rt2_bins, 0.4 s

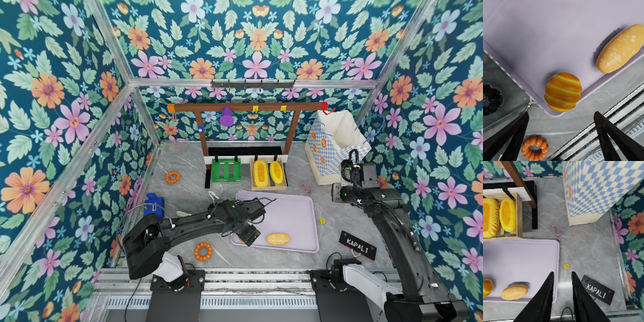R 260 -299 241, 58 -4 -81, -5 -100 1, 27. L 163 51 95, 18 -18 -97, -71 -70 0, 89. Camera -127 72 901, 63 -1 -78, 0 -100 1

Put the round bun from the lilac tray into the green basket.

0 121 111 132 128 129 128 179 128 128 128 128 128 128 7
